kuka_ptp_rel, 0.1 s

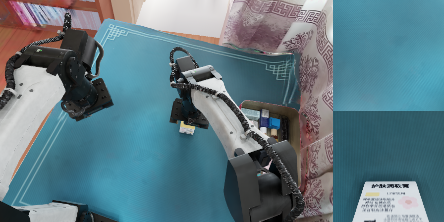R joints 35 132 111 -68 0 29, 365 31 45, 0 0 -100, 12 -99 0, 64. L joints 9 86 73 -69 0 -35, 285 273 154, 14 2 -99, 68 -73 8, 50. Camera 94 18 699, 40 13 -91, 30 -95 0

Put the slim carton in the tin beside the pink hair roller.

R: PTP_REL {A1 -0.05, A2 0.00, A3 -0.41, A4 0.46, A5 -0.34, A6 -0.05}
R: GRIP(58.5)
L: GRIP(49.8)
